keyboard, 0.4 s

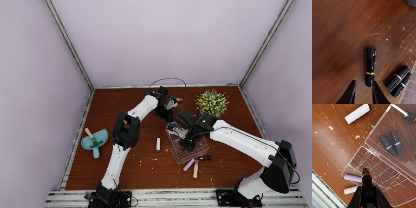R 124 734 331, -18 98 12, 54 0 84, 18. L 64 823 535, 46 89 -2, 66 -36 -66, 26. Camera 868, -2 78 63, 100 2 0

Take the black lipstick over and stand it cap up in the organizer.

R> a1 f11 x18 L> x1
